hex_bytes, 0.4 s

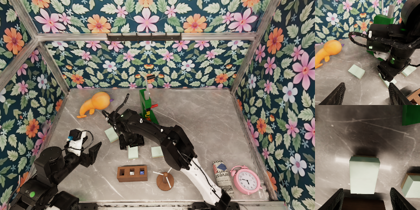R -130 821 406, 1 100 1, 98 -2 21, 69. L -270 641 339, 39 32 86, 91 1 -41, 66. Camera 885, -1 77 64, 100 1 0

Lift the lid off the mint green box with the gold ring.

8007F78047FE7FD7F83FC7E77F68028117EA807496
